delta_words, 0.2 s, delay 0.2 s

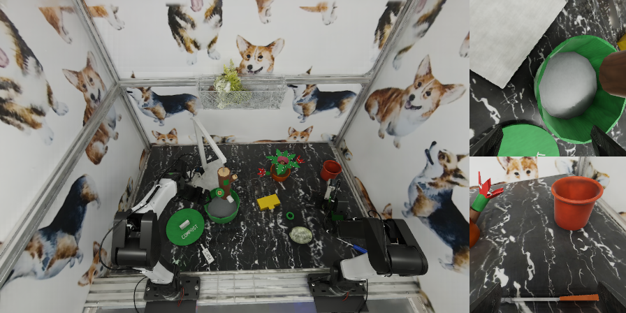R 410 825 491, 17 46 87, 98 3 -21, 95. L -155 788 453, 41 88 24, 86 -29 -41, 90. Camera 893, -1 75 66, 100 1 0

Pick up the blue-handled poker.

R right 0 tipaway 0 L right 20 up 18 away 6 tipaway 17 cw 13 tipright 13 close 1
